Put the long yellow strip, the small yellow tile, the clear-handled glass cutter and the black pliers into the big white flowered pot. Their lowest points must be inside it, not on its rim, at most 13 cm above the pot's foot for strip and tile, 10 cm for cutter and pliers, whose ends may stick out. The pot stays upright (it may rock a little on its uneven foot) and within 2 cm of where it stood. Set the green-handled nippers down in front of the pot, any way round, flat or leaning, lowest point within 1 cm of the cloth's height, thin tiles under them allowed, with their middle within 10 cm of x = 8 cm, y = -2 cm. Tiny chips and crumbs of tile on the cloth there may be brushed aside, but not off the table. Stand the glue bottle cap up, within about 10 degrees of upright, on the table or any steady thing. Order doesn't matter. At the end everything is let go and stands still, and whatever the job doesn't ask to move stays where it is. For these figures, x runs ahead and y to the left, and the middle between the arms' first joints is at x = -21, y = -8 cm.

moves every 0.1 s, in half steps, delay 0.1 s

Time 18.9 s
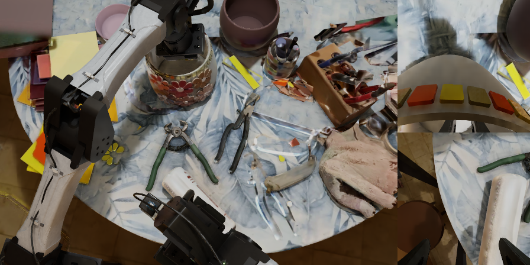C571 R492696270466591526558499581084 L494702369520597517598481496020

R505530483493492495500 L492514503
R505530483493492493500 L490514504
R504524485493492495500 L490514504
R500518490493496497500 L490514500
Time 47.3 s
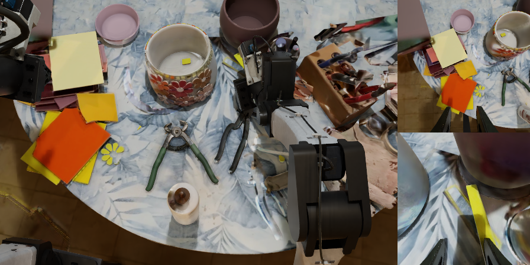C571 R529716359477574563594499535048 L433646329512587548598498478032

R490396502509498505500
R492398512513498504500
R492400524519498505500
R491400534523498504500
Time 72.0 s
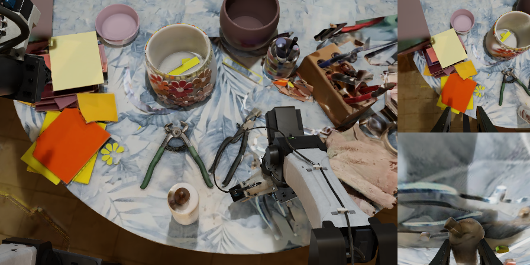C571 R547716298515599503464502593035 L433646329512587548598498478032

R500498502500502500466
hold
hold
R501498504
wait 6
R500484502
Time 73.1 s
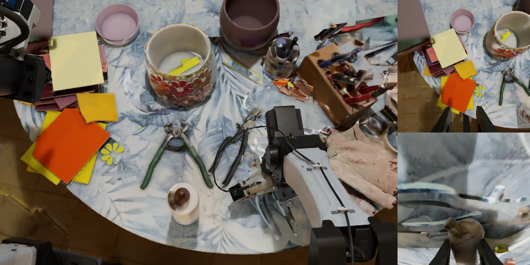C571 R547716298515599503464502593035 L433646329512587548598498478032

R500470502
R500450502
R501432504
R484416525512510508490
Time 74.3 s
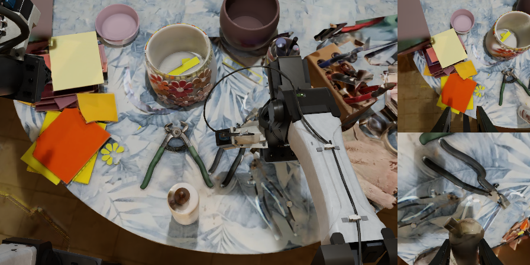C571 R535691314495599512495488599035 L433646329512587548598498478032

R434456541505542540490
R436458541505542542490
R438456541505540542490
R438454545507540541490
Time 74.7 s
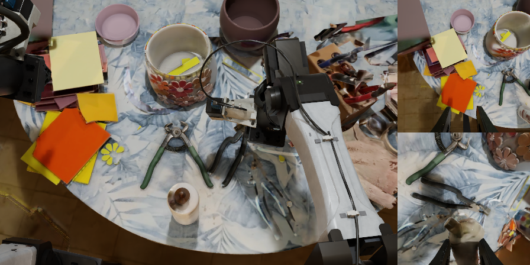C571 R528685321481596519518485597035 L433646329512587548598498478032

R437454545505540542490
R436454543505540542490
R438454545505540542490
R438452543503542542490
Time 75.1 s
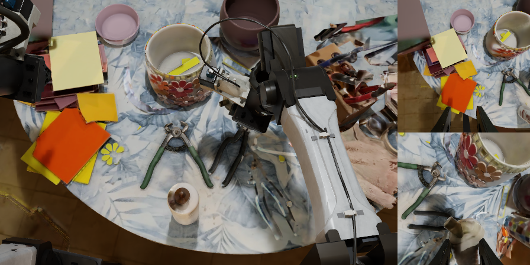C571 R520678329470591530540484590035 L433646329512587548598498478032

R440452544503542542490
R440452544503540542490
R442452544503540540490
R442452544503540540490
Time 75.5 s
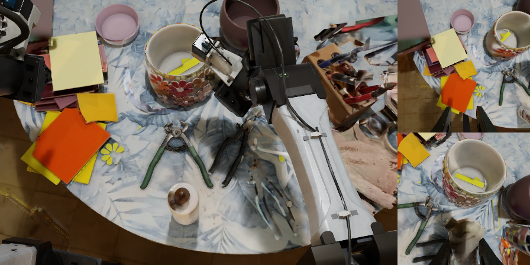C571 R512672338462582542561488578035 L433646329512587548598498478032

R442450544503540540490
R447450545503542540490
R449450549502542538490
R450450553502544538490
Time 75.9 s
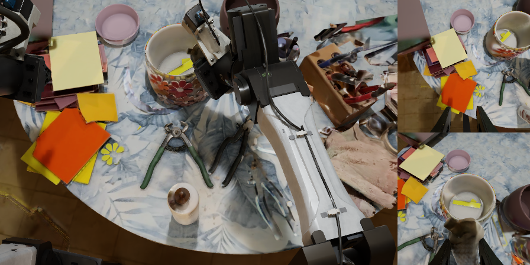C571 R502665346457572554576497565035 L433646329512587548598498478032

R450448555504544536490
R451452559504542534490
R449456561503540530490
R460466553502534526490
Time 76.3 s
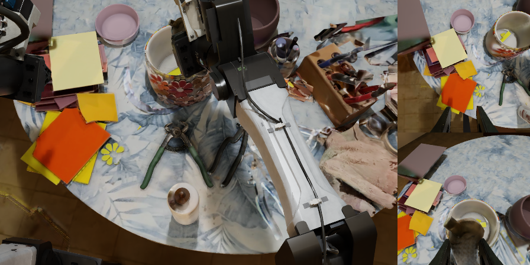C571 R492658355456563565587510549035 L433646329512587548598498478032

R461476555503528520490
R457482560503522516490
R464484551504516512490
R467508544503512508490
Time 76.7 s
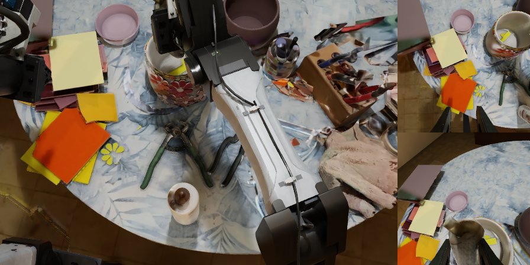C571 R484655364459558571591518538035 L433646329512587548598498478032

R467526544503512506490
R478546536503508506490
R489566520503506504490
R505578507
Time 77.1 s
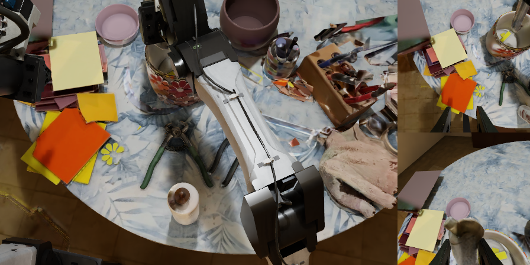C571 R479660371460554574591521535035 L433646329512587548598498478032

R510592498495504497490
R512564496495502497490
R512558498
R512558500
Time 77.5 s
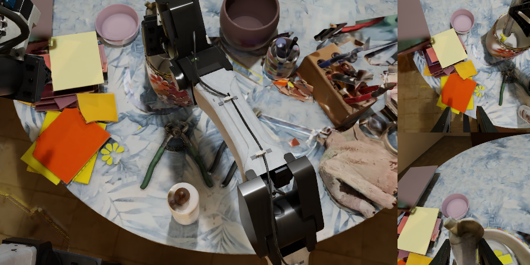C571 R479671371460554574592521534035 L433646329512587548598498478032

R512566498
R512556496495502497490
R510550498
R510544498
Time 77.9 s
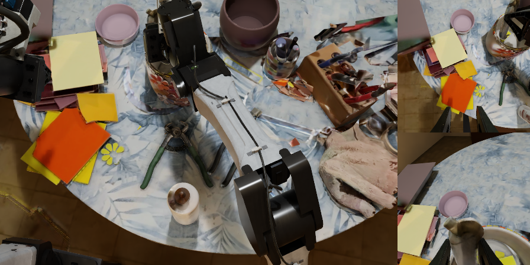C571 R479677371460554574592521534035 L433646329512587548598498478032

R510544498
R512546496495500497490
R512544498
R512542498
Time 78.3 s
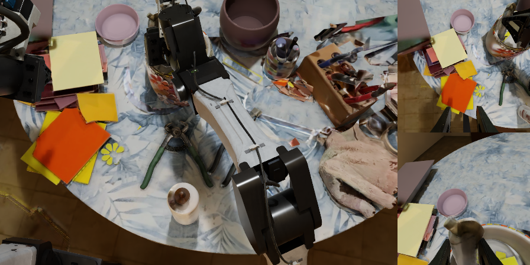C571 R479680371460554574592521534035 L433646329512587548598498478032

R512540498
R512540498
R512534498
R514528498
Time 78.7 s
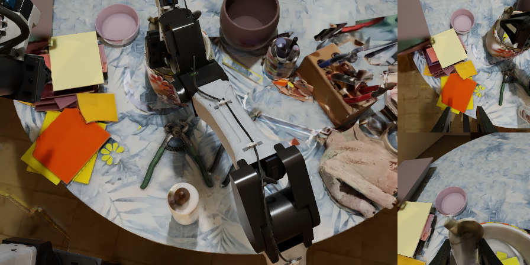C571 R479683372460554574592521534035 L433646329512587548598498478032

R514524498
R514522498
R514522498
R514522498
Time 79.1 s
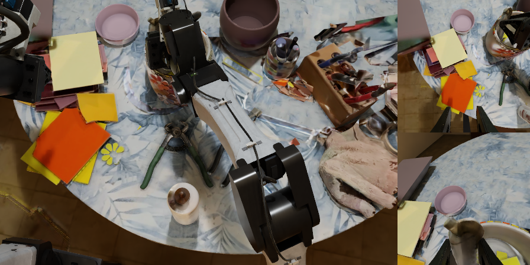C571 R479684371460554574592521534035 L433646329512587548598498478032

R512516498
R506508501
hold
hold
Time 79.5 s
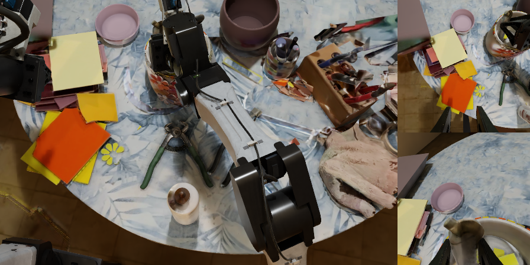C571 R480686371461555573592521533035 L433646329512587548598498478032

hold
R500502500500500498522
R500500500500500498522
R500500500500500500518
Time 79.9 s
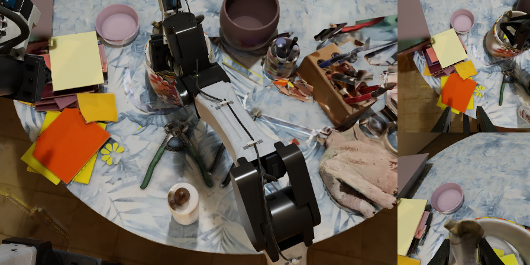C571 R480686371461555574592521533046 L433646329512587548598498478032

hold
R504488487
R511478478
R517464467
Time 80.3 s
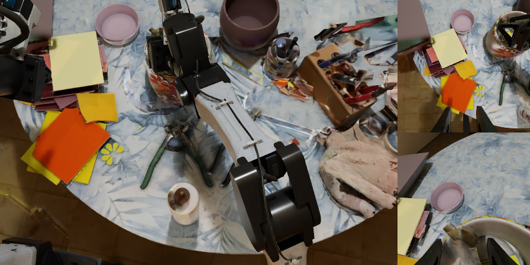C571 R481688371461557573592520533055 L433646329512587548598498478032

R518432463
R523400458507502503500
R527376455507502503500
R542384450496510503500
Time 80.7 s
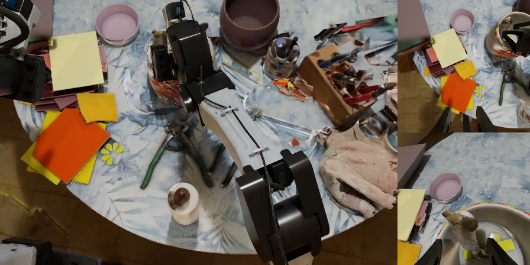C571 R483686365462560570592520532055 L433646329512587548598498478032

R558408444488518502500
R546432462490518504500
R551454465487524504500
R560474460478530504500
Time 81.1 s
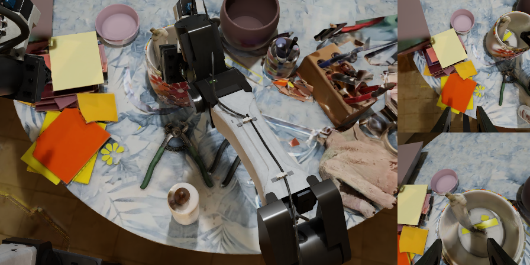C571 R490678356467568566594521526055 L433646329512587548598498478032

R570474456474536502500
R572464460476538504500
R569458466478538504500
R566454473481540505500
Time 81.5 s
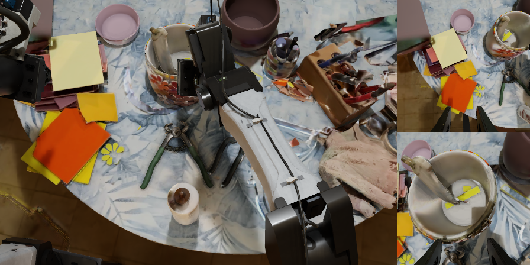C571 R501685346480584551598519507055 L433646329512587548598498478032

R563458477483540505500
R561470480482538503500
R560486482480538501500
R560502484476538500500
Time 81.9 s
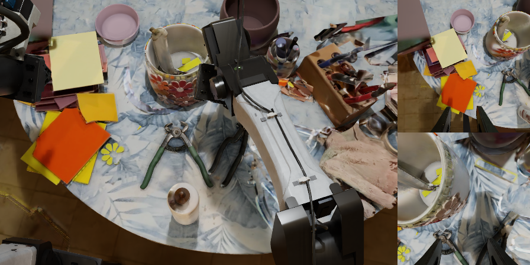C571 R512686339489592537598517486055 L433646329512587548598498478032

R559522488471538499500
R557540489469538497500
R553546491469536497500
R547540492473532496500
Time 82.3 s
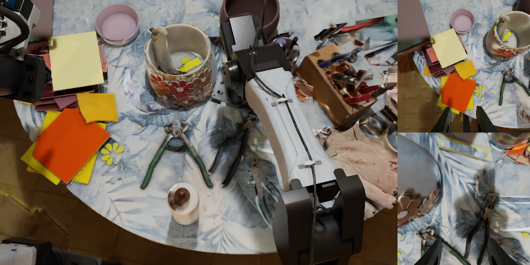C571 R521693335497598518594509467055 L433646329512587548598498478032

R536526500483526497500
R525520502489522498500
R519516505494516499500
R515516504496514499500
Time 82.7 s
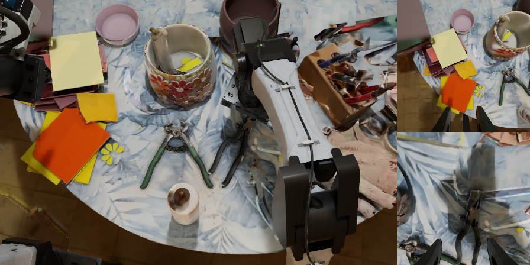C571 R527700333500600505590502456055 L433646329512587548598498478032

R515514504496512499500
R511512502496512499500
R511512502496510499500
R511510502498510498500
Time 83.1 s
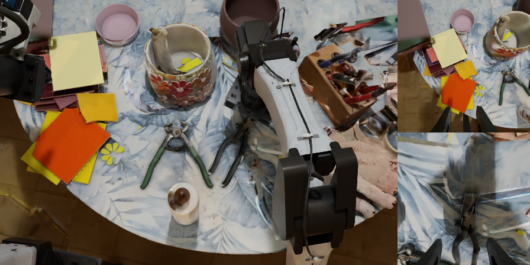C571 R529704332500600501588500452055 L433646329512587548598498478032

R509508503498510498500
R508508501498510498500
R508508501498508498500
R506504501498506500500
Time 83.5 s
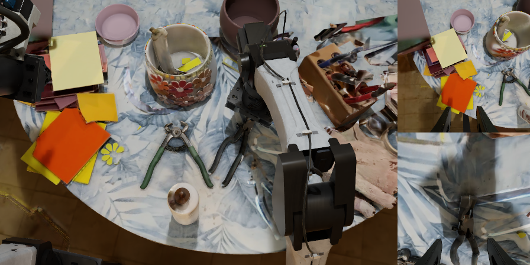C571 R530706332501600499587499450055 L433646329512587548598498478032

R504500501500506500500
R504498501
hold
R502496502
hold
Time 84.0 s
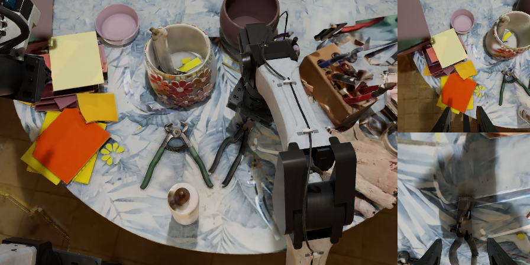C571 R530707332501600498586498450055 L433646329512587548598498478032

hold
hold
hold
hold
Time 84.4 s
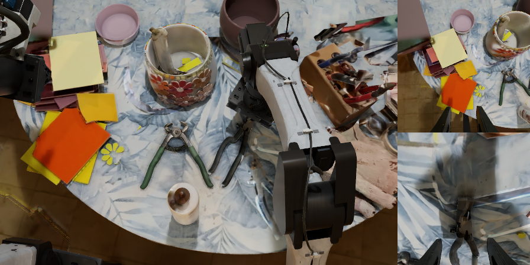C571 R531707332501600498585498448055 L433646329512587548598498478032

hold
hold
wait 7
R503506508500500500495
R506510513500502500495
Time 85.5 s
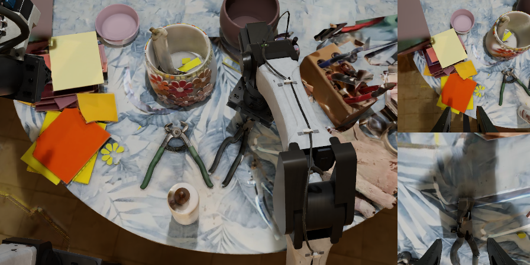C571 R531706333501600499585499448054 L433646329512587548598498478032

R508524511
R507536505
R503538504
R502530498
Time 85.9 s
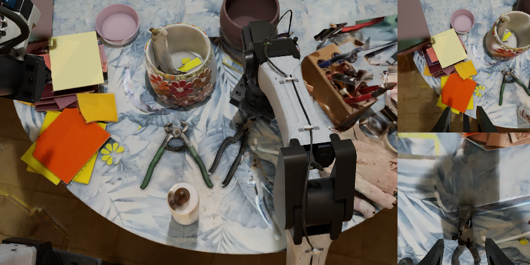C571 R532708335500600500585500447051 L433646329512587548598498478032

R501530492
R500532490
R502538488
R503542483492498499500
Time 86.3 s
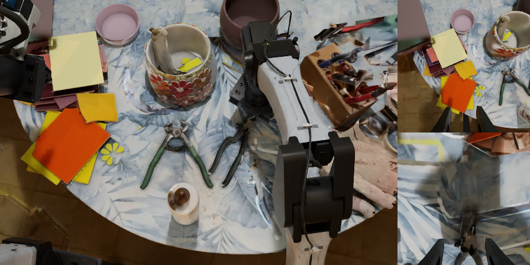C571 R532710337500600502585501447051 L433646329512587548598498478032

R503544481492498499500
R501538482492498499500
R501532482492498499500
R501526484494498499500
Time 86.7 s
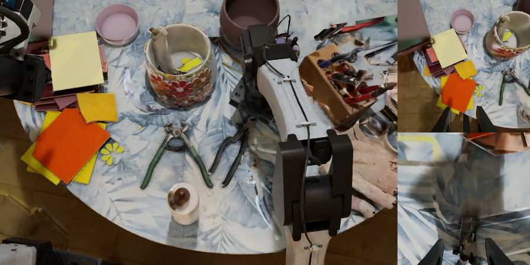C571 R532713336500600501585500447051 L433646329512587548598498478032

R501524484494498499500
R501524482494498499500
R501522484494498499500
R500516488
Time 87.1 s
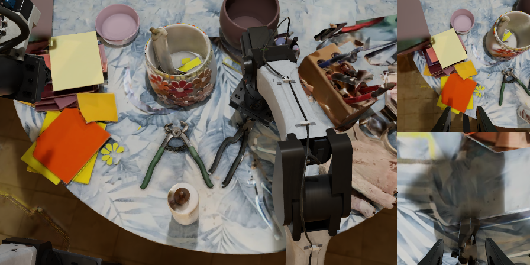C571 R532714336500600500585500447051 L433646329512587548598498478032

R499510494
R499506496
R500504498
hold
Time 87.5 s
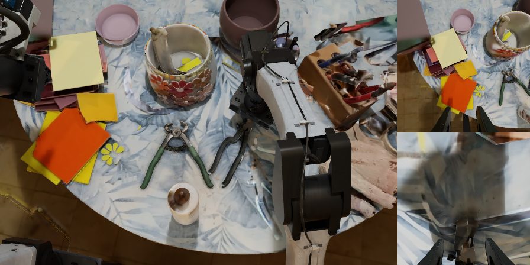C571 R532715334501600499585499447051 L433646329512587548598498478032

hold
hold
R500500500500500500460
R500500500500500500460
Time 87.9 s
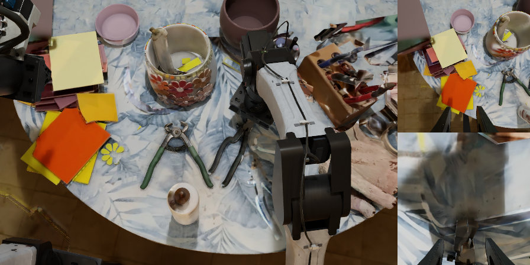C571 R532716334501600499585499447040 L433646329512587548598498478032

R500500500500500500471
R500500500500500500475
R498500500500500500475
R500500500500500500475
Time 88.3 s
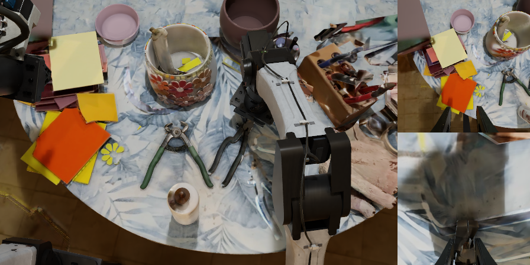C571 R532716334501600499585499447027 L433646329512587548598498478032

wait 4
R500486500
R500470500
R498446502
R497422509
R485408531523490502490
R475404543537480502490
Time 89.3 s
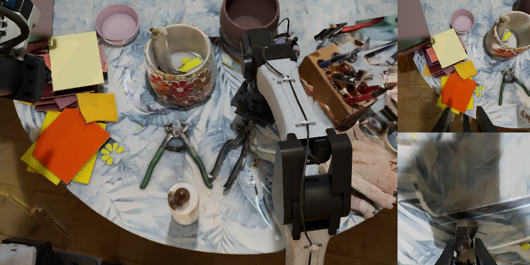C571 R532712332501600494585496448027 L433646329512587548598498478032

R470404541545470501490
R463398535549464502490
R456396530549462500490
R456400528545462501490
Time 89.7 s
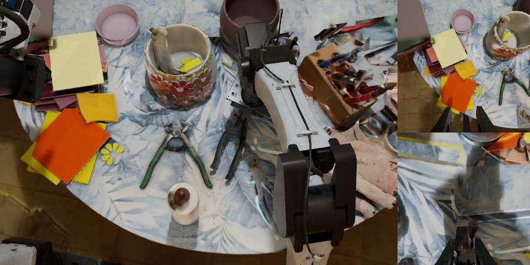C571 R529707339500599513591505459027 L433646329512587548598498478032

R448392531544462499490
R443380536546462498490
R434362541549462500490
R430350544551464500490
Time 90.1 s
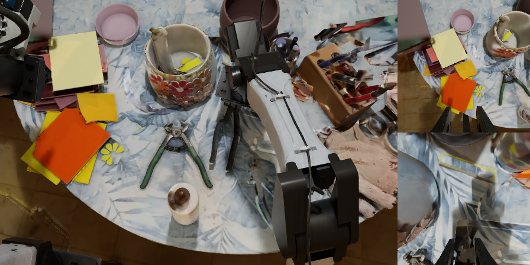C571 R521699344496595531597511478027 L433646329512587548598498478032

R425336549553464501490
R446352543545474503490
R445336546549474504490
R463358533539482504490
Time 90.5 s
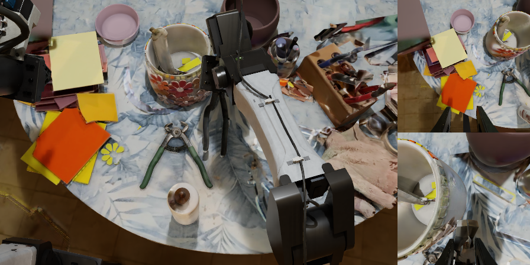C571 R512689350490590543599512497027 L433646329512587548598498478032

R450340539545478505490
R460360527537482506490
R451344534544476507490
R449334537550470506490
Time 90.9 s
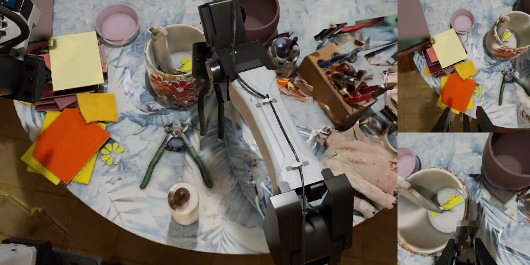C571 R507680355487584552599511507027 L433646329512587548598498478032

R456350530544476507490
R453350524544472507490
R455348522544466507490
R461356519540472508490
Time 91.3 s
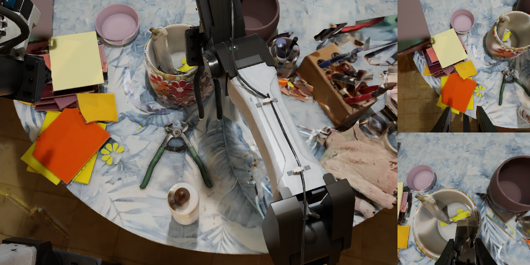C571 R503669360480576562598509520027 L433646329512587548598498478032

R461352519542468507490
R455356524544466507490
R445344535550460508490
R435370545544464507490
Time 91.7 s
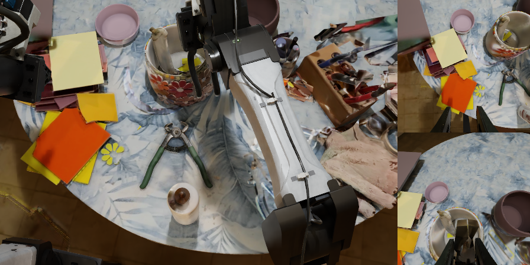C571 R498655365469565570594507535027 L433646329512587548598498478032

R425406547535470504490
R439436534525478504490
R437466523517484503490
R434476519515486504490
